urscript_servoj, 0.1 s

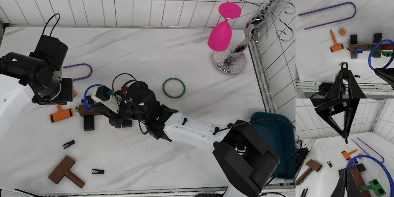R joints 46 106 59 25 -30 -9, 292 123 157, 20 93 -32, 97 -22 -3, 6. L joints -17 91 86 -74 -4 -20, 310 220 195, 22 2 -98, 5 -100 0, 12. Camera 0 11 849, 42 -7 -90, -3 -100 6
servoj([0.8011, 1.8546, 1.0364, 0.4405, -0.5163, -0.1592]) # right
rq_move(238) # right
servoj([-0.3031, 1.5846, 1.5077, -1.2928, -0.0777, -0.3479]) # left
rq_move(221) # left

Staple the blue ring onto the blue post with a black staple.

servoj([0.7913, 1.9080, 0.9656, 0.6242, -0.5283, -0.1173]) # right
rq_move(255) # right
servoj([-0.3215, 1.6018, 1.5207, -1.2896, -0.0815, -0.3687]) # left
rq_move(255) # left
